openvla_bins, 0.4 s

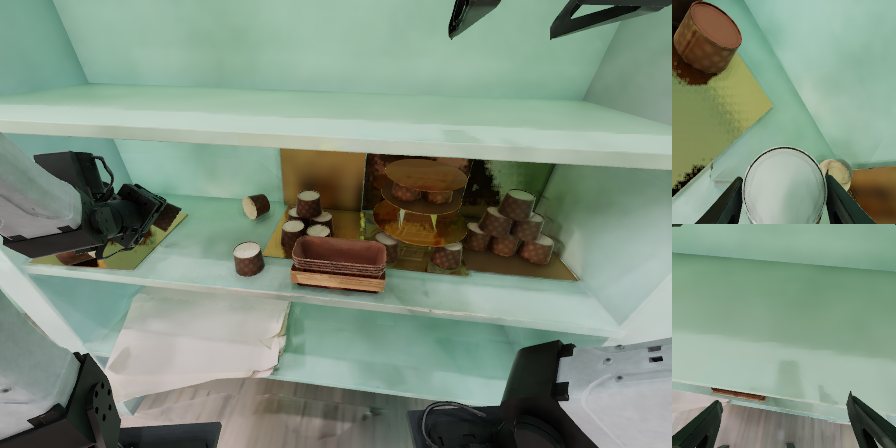R 155 -178 240, -4 -1 100, 100 -2 4, 92. L -381 -25 568, -11 -15 98, 58 -81 -6, 55. Camera 402, 2 -83 -56

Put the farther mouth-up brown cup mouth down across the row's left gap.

128 128 128 128 128 128 255 109 119 133 126 97 173 149
